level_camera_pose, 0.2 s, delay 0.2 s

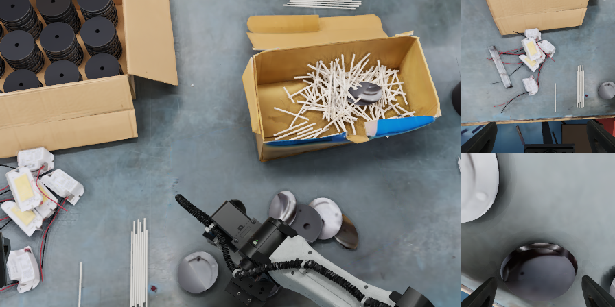R 55 1045 143, 1 100 0, 55 0 84, 87. L -347 760 135, -1 90 44, 100 -2 5, 94. Camera 1071, 0 94 33, 100 0 0
R514761286501600500555500584087 L413690284499590544600498505094

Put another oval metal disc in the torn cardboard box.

R514753287501600500554500584094
